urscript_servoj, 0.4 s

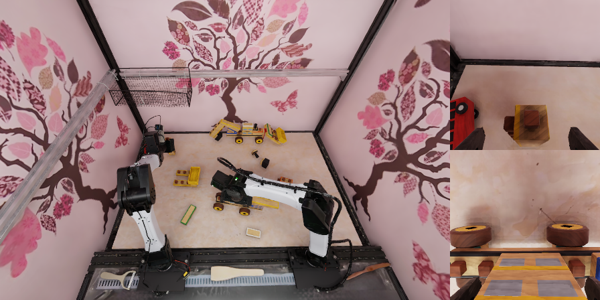R joints 60 111 89 -62 15 70, 234 2 101, 27 -6 -96, -20 -98 0, 87. L joints 10 114 74 11 8 4, 559 378 137, 87 1 -49, 1 -100 0, 71. Camera -123 63 887, 63 -1 -77, -2 -100 0
servoj([1.0387, 1.9359, 1.5477, -1.0880, 0.2679, 1.2273]) # right
rq_move(16) # right
servoj([0.1822, 1.9874, 1.2926, 0.1834, 0.1447, 0.0721]) # left
rq_move(59) # left

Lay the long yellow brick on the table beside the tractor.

servoj([1.0604, 1.9119, 1.6516, -1.2033, 0.2701, 1.2503]) # right
rq_move(13) # right
servoj([0.1745, 2.0851, 1.3764, 0.2080, 0.1360, 0.0661]) # left
rq_move(61) # left
